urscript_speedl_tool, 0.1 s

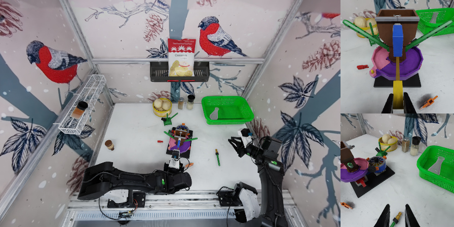R 345 673 379, -53 38 76, 81 -1 58, 21. L 38 751 306, 20 38 90, 98 -1 -21, 13. Camera 901, 0 76 65, 100 -1 0

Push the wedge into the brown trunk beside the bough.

speedl(in_tool([0.000, 0.000, 0.000, 0.00, 0.00, 0.00]), a=5) # right
rq_move(200) # right
speedl(in_tool([0.005, 0.004, 0.010, 0.00, 0.00, 0.00]), a=5) # left
rq_move(255) # left
